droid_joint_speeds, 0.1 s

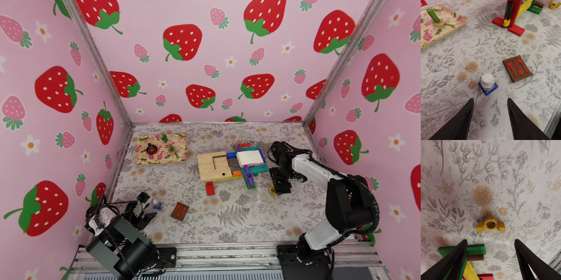R joints 12 95 62 -57 0 101, 274 -249 66, 0 0 -100, -100 -1 0, 79. L joints 54 71 28 -58 47 102, 170 329 68, 53 -53 -66, -69 -72 3, 56. Camera -107 71 893, 63 -1 -78, -2 -100 0

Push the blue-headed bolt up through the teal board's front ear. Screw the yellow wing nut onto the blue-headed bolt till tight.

[0.00, 0.19, -0.19, 0.34, -0.01, -0.04, 0.16, 0.10, 0.57, -0.23, 0.46, 0.42, 0.31, 0.41]
